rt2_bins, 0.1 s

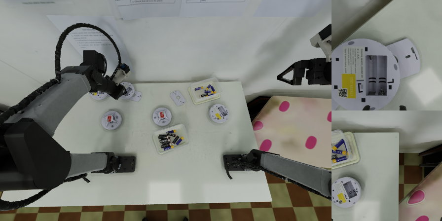R 271 -352 305, 44 0 -90, 2 -100 1, 93. L 340 277 97, 31 -23 -92, -61 -79 -1, 27. Camera 45 73 627, 34 -1 -94, -1 -100 1

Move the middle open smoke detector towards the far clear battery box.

0 128 128 128 128 128 128 0 128 128 128 128 128 128 181
